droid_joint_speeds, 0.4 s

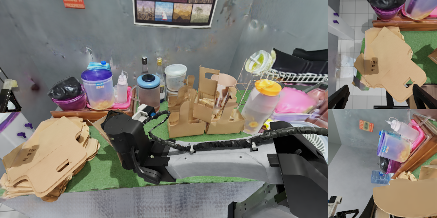R joints 67 88 56 22 42 82, 278 59 281, 90 42 -13, -1 -27 -96, 21. L joints 14 77 99 -84 5 12, 275 361 324, 49 2 -87, 1 -100 -2, 93. Camera -81 -61 629, 74 -8 -67, -8 -100 4

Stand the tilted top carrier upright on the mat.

[0.02, 0.25, -0.20, 0.44, 0.02, 0.01, 0.83, 0.00, 0.00, 0.00, 0.00, 0.00, 0.00, 0.00]
